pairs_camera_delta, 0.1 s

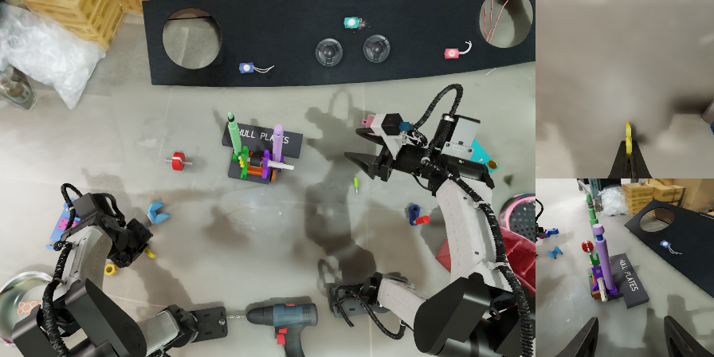R 192 -76 659, -82 -33 47, 49 -83 28, 59. L -332 178 795, 0 31 95, 64 -73 24, 4. Camera 829, 0 -31 -95

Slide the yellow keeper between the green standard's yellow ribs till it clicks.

R: position x=+0 y=+0 z=+0 grip=+1 | L: position x=+3 y=-4 z=-31 rotation rx=-1.4 ry=+0.7 rz=-0.3 grip=-4
